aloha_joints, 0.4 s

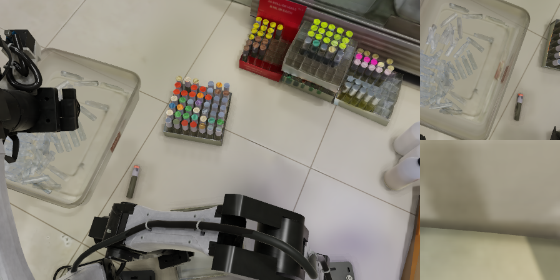R joints 77 114 76 -74 10 -23, 89 40 30, 7 -38 -92, 98 20 -1, 33. L joints 13 77 100 -84 7 12, 277 260 311, 49 -1 -87, -1 -100 0, 92. Camera -19 0 845, 39 -2 -92, -4 -100 0
[0.229, 1.350, 1.739, -1.467, 0.131, 0.214, 1.00, 1.337, 1.994, 1.330, -1.285, 0.168, -0.408, 0.36]

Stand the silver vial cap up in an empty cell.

[0.229, 1.350, 1.739, -1.467, 0.131, 0.214, 1.00, 1.336, 2.007, 1.297, -1.239, 0.176, -0.407, 0.34]
